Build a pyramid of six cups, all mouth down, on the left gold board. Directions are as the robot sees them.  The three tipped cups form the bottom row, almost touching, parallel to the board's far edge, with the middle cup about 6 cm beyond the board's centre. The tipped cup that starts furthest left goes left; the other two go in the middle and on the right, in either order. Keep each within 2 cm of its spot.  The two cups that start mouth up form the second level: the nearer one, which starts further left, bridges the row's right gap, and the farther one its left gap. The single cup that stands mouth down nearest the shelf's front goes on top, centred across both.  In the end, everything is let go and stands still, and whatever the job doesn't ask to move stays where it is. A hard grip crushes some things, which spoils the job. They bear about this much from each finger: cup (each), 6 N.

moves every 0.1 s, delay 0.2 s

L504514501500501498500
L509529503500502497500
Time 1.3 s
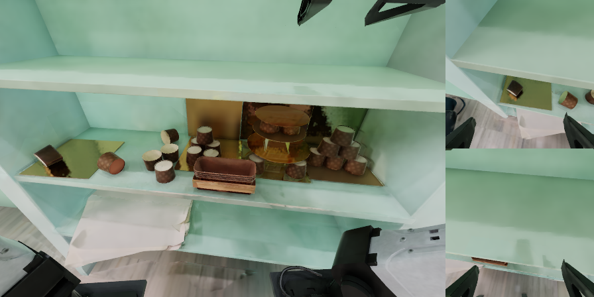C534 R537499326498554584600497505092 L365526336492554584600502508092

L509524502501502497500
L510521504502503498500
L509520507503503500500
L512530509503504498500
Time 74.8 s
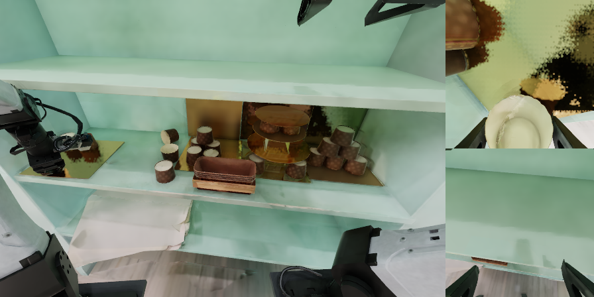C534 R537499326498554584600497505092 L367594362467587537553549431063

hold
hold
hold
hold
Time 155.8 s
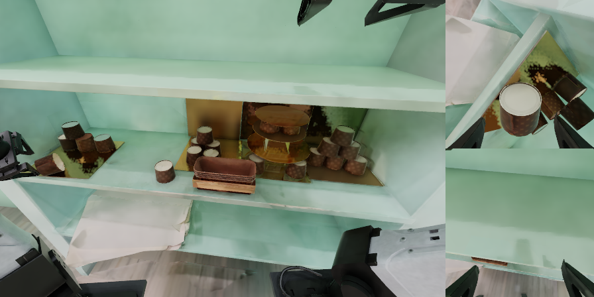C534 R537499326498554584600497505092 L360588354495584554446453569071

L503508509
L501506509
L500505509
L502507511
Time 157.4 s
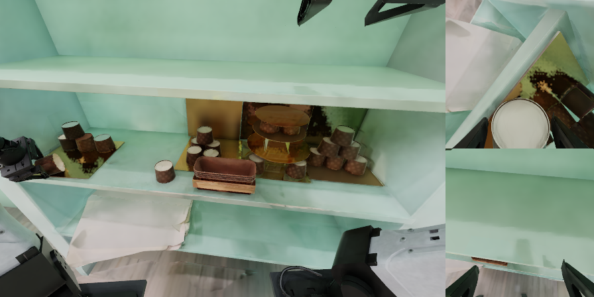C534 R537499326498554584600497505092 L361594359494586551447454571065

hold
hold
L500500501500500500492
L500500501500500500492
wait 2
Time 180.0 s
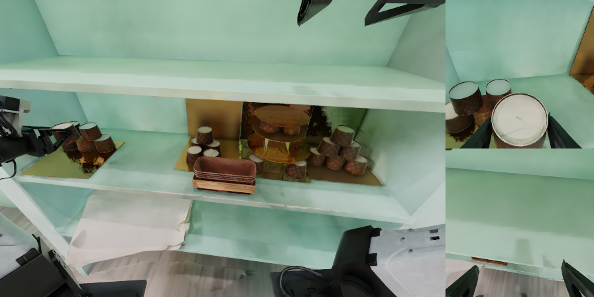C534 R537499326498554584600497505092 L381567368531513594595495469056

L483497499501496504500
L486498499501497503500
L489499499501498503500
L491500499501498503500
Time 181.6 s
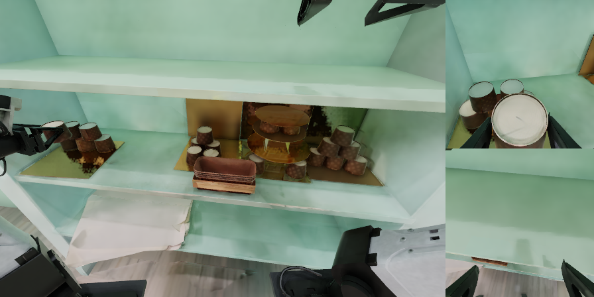C534 R537499326498554584600497505092 L376566368527513595596499473056

hold
L489502507502502500500
L477504514504503501500
L473501522505505502500
L477496526505506501500
L490490532504504500500
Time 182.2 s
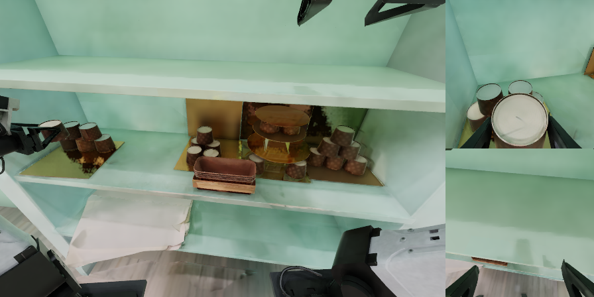C534 R537499326498554584600497505092 L369567373528511595596503471056

L501490537501502498500
L511495539498500495500
L512499538496497495500
L507503527496495495500
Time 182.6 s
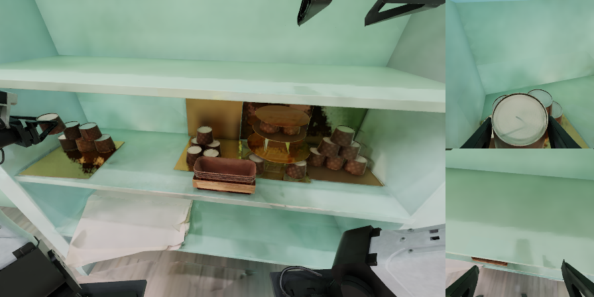C534 R537499326498554584600497505092 L366564383532507594594507467056

L504504522496494496500
L503504520496494496500
L504504519496494497500
L505504518497495497500
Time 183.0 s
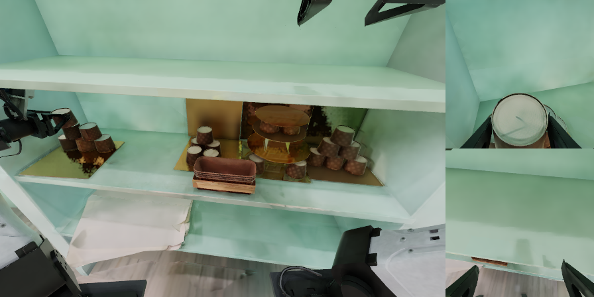C534 R537499326498554584600497505092 L368564390530510595595503470056

L503504515497495497500
L503504514497495497500
L502504511497496497500
L502506508498497497500
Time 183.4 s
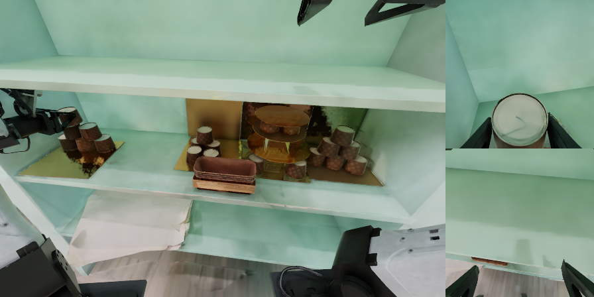C534 R537499326498554584600497505092 L369565394527511596596502473056

L501508506498498497500
L502508505498498498500
L502505505
L503502505
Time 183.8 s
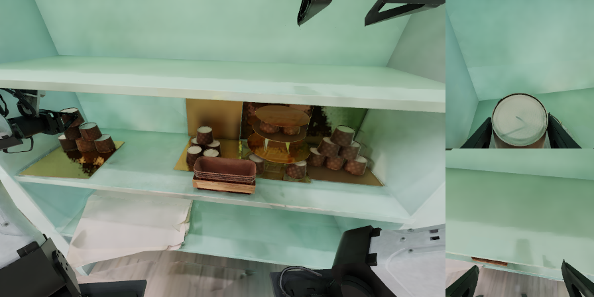C534 R537499326498554584600497505092 L369566395526513596597500474056

L503502505
L503503504
L504504504
L503504504
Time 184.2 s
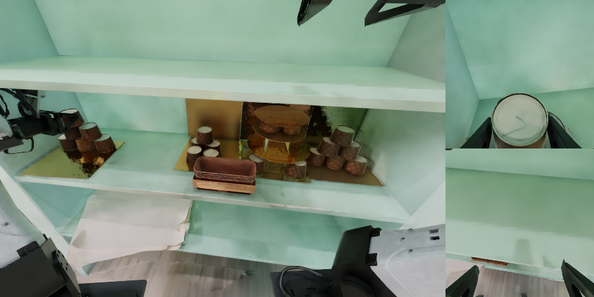C534 R537499326498554584600497505092 L369567395525513596597500475056

L502504503
L502503503
L503502503
L503502503
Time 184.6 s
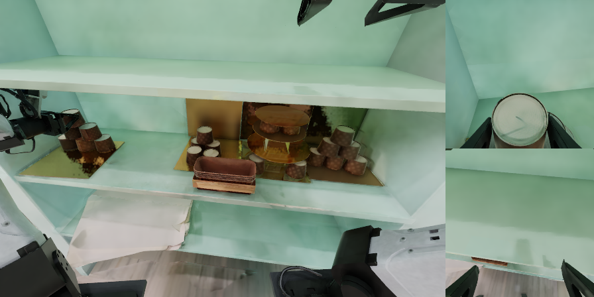C534 R537499326498554584600497505092 L369567395525513596597500475056

L502502502
hold
hold
hold
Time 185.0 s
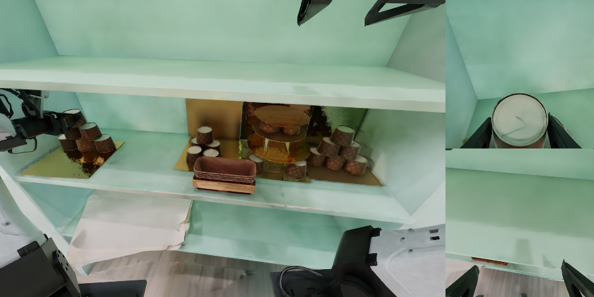C534 R537499326498554584600497505092 L370567396524513596597499475056

hold
hold
L501501499501501500520
L501501499501501500520
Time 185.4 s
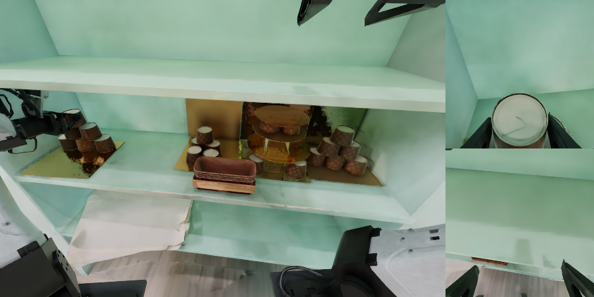C534 R537499326498554584600497505092 L370567396524513596597499476056

L501502499500500499510
L500502499
L500502499
L501502499
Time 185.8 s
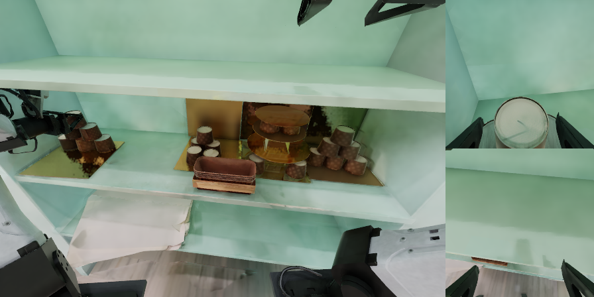C534 R537499326498554584600497505092 L370567396524512596597500476075

L501496492
L501491485500500500500
L500490475499500500500
L499484467500501501500
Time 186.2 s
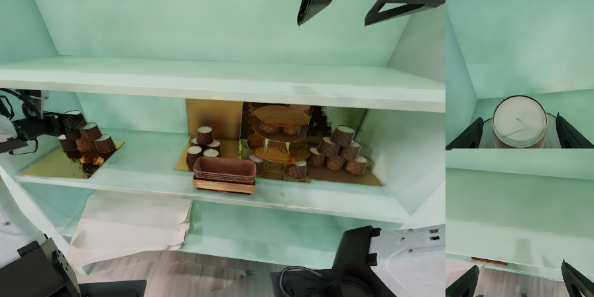C534 R537499326498554584600497505092 L371570395524514596597497476075

L500481458501499503500
L504482455501497505500
L507484464502498505500
L509485466501494507500
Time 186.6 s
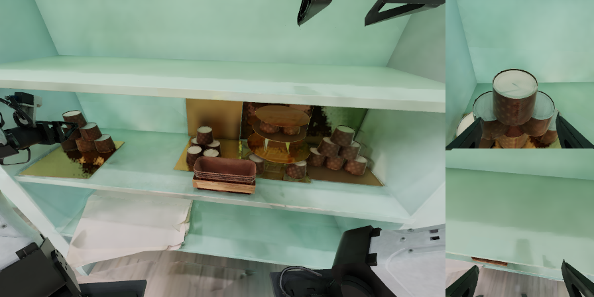C534 R537499326498554584600497505092 L370572383521518596598491480075

L510488463500489508500
L506487471500490508500
L501485474500486508510
L500487475500483508510
